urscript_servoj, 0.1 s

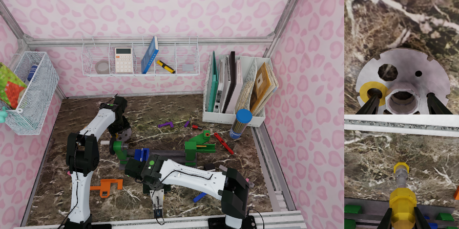R joints 67 103 90 -76 1 -115, 132 1 136, 1 0 -100, -5 100 0, 28. L joints -14 136 114 -60 -8 -47, 481 209 23, 15 10 -98, 54 -84 -1, 62. Camera -88 -45 979, 57 -3 -82, -5 -100 0
servoj([1.1679, 1.7996, 1.5751, -1.3351, 0.0162, -2.0131]) # right
rq_move(178) # right
servoj([-0.2422, 2.3725, 1.9842, -1.0514, -0.1329, -0.8130]) # left
rq_move(87) # left

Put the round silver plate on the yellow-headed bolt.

rq_move(255) # right
servoj([-0.2464, 2.3741, 1.9965, -1.0482, -0.1388, -0.8132]) # left
rq_move(59) # left
